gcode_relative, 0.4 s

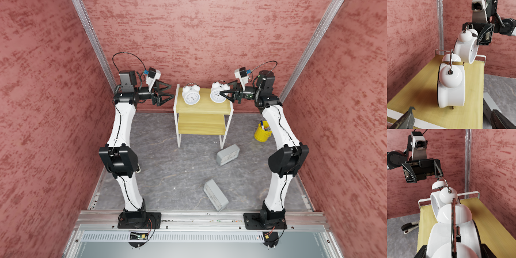R 478 -84 429, 22 97 -7, 97 -23 -4, 46. L 466 167 424, 26 -96 -8, -96 -26 2, 75. Camera -138 66 881, 64 -2 -77, 0 -100 2

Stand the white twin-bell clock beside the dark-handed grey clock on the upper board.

T1 G91 G1 X1.1 Y4.4 Z-6.1 A-0.3 B0.7 C0.5 S0.6
T2 G91 G1 X0.0 Y0.0 Z0.0 A0.0 B0.0 C0.0 S75.6
